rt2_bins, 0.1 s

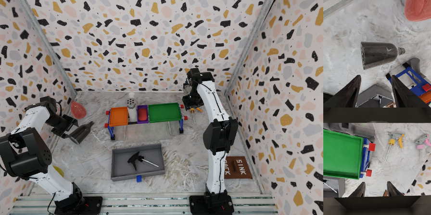R 434 -236 202, 18 2 -98, 31 -95 4, 49. L 339 409 120, 20 -14 -97, 87 -43 24, 61. Camera -128 -58 873, 64 -2 -77, -1 -100 1

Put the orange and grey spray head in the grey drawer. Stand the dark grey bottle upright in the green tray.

0 134 124 123 128 127 123 117 129 127 128 129 128 122 90
